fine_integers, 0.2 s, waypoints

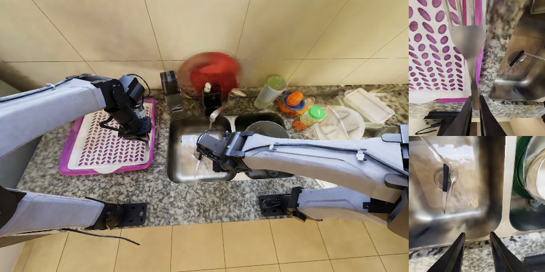R 158 -95 31, 11 -10 -99, -9 -99 9, 44. L 266 221 88, -8 -6 -99, 13 -99 5, 13. Camera 49 12 562, 42 -5 -91, -5 -100 3
15824,-9520,3080,30383,-1356,1804,4404,26600,22107,8803,30784,2002,-1306,1292

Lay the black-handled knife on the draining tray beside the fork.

18076,-4278,-3027,30322,-3413,2994,4172,26576,29873,11841,31218,878,-2094,0
